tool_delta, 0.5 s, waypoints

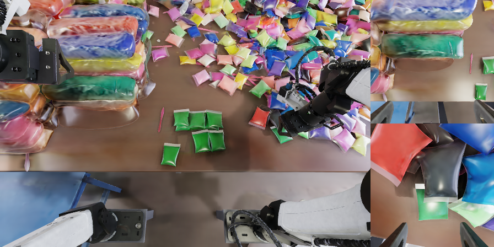R 333 500 216, -1 100 2, 95 0 31, 62. L -263 243 221, -2 88 47, 100 2 0, 94. Camera 552, 0 90 43, 100 0 0

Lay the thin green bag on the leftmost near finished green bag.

R483497518502497500499
